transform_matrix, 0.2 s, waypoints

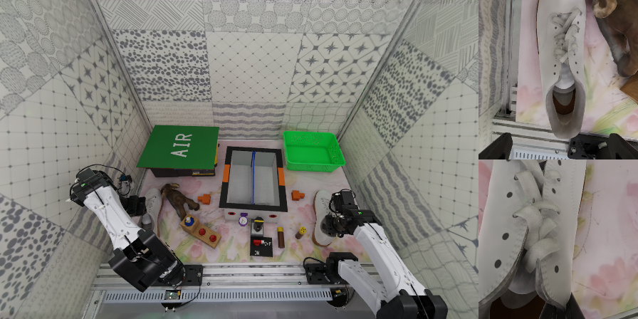R 160 -345 87, 25 -24 -94, -12 -97 21, 9. L 173 460 200, 18 2 -98, 14 -99 0, 85. Camera -132 80 886, 63 -2 -77, -1 -100 2
right matrix: 0.960 -0.123 0.250 0.160 -0.063 -0.970 -0.236 -0.345 0.271 0.211 -0.939 0.087; gripper: 0.009
left matrix: 0.973 0.144 0.182 0.173 0.142 -0.990 0.024 0.460 0.184 0.003 -0.983 0.200; gripper: 0.085

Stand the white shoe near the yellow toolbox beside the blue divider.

right matrix: 0.959 -0.128 0.252 0.160 -0.070 -0.971 -0.228 -0.344 0.274 0.201 -0.941 0.109; gripper: 0.000
left matrix: 0.972 0.109 0.207 0.166 0.089 -0.991 0.103 0.464 0.216 -0.082 -0.973 0.174; gripper: 0.044
